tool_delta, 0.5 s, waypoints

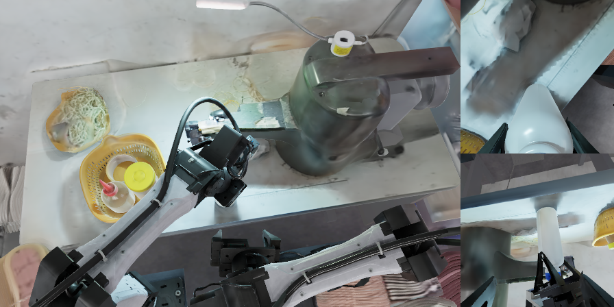R 33 709 111, -7 73 68, -100 -8 -1, 86. L -3 746 238, 22 95 24, 72 1 -69, 56. Camera 874, 1 92 38, 100 -1 0

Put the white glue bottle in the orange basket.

R500500500500500500499 L476429367517509472460
